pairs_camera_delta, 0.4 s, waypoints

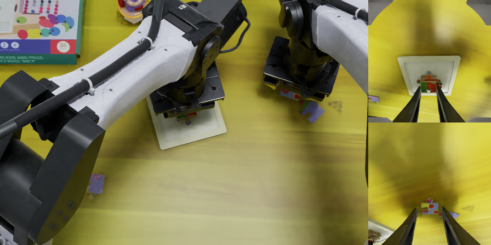R 170 -55 896, 2 32 95, 94 31 -12, 45. L 1 -24 871, 1 31 95, 97 -24 7, 28. Camera 853, -2 -31 -95

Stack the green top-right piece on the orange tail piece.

R: position x=+0 y=+0 z=+1 rotation rx=+0.0 ry=-0.1 rz=-0.2 grip=-21 | L: position x=+0 y=+0 z=+1 grip=+18
